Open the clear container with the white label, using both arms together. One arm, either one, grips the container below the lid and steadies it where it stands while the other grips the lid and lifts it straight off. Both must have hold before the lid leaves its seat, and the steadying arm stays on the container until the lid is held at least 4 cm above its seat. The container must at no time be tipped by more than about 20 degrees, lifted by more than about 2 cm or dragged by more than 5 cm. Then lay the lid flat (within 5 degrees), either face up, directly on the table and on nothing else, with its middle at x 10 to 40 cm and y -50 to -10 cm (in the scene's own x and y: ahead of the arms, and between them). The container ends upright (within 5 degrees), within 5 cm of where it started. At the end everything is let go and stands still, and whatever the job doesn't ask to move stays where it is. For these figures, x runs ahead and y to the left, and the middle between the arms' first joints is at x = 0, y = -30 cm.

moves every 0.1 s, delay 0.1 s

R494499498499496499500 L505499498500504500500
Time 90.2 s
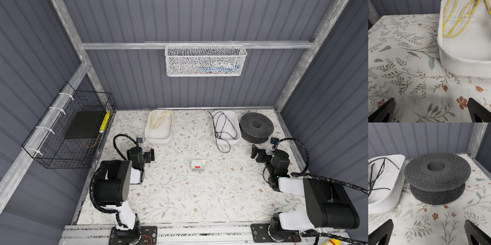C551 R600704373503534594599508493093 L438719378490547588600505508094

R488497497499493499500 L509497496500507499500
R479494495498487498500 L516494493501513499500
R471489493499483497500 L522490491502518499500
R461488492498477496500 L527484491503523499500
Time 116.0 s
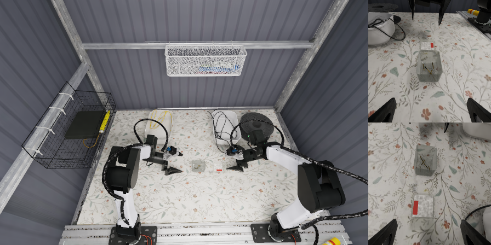C551 R550708352426567511499482598083 L496713352593536496497497400092

R499497490488502505500 L501498501
R499497490488502505500
R499497491488503505500
R499498491488503505500
R499498491488502505500
R499498491489502505500
R499497491489502505500
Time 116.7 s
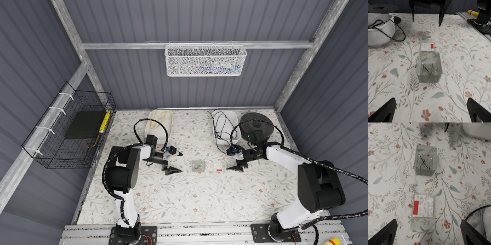C551 R550708352426567511499483598083 L496712352594535496497497400092

R499498490489502505500
R499498491489502505500
R499498491489502505500
R499498490489502505500
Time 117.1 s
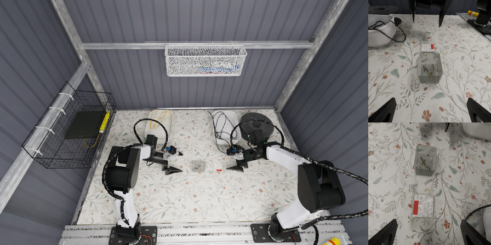C551 R550708352426567511499483598083 L496712352594535496497498400092

R499498490488502505500
R499498491489502505500
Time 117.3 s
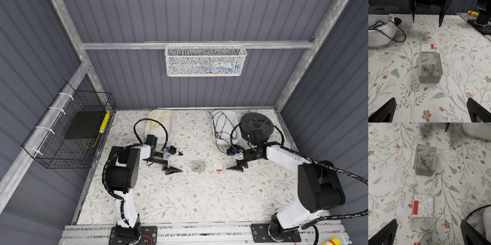C551 R550708352426567511499483598083 L496712352594535496497498400092

done
